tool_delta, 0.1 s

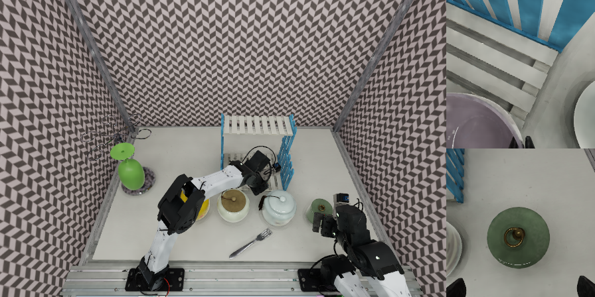R 380 747 302, 14 70 70, 99 -5 -15, 94. L 168 814 474, 46 84 28, 43 7 -90, 8. Camera 882, 0 77 64, 100 0 0

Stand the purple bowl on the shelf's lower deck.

R501499500500500500501 L499495503500501500492
